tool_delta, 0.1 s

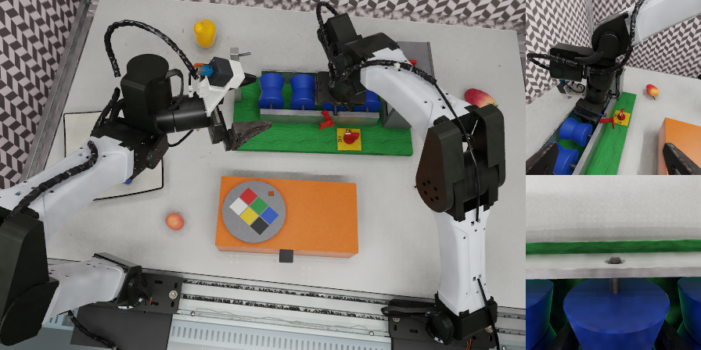R 173 761 456, 1 97 25, 100 -1 -3, 60. L -3 569 334, 94 18 28, 28 -1 -96, 88. Camera 799, 1 94 33, 100 -1 0

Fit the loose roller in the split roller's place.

R506503469499501500501 L500500500500500500501
